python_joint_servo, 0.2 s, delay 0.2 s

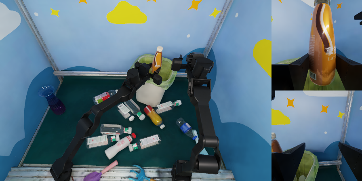R joints -4 82 89 -7 0 0, 459 -340 459, 100 -8 -1, -8 -100 0, 79. L joints -44 139 132 20 0 1, 506 -187 362, 70 -68 21, -70 -72 -1, 42. Camera -139 -67 889, 65 0 -76, 1 -100 1
right.servo_j([-0.074, 1.432, 1.546, -0.124, 0.007, 0.000])
right.gripper.move(0.079)
left.servo_j([-0.775, 2.428, 2.296, 0.341, 0.003, 0.010])
left.gripper.move(0.042)

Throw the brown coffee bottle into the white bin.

left.servo_j([-0.774, 2.428, 2.302, 0.333, 0.003, 0.008])
left.gripper.move(0.079)
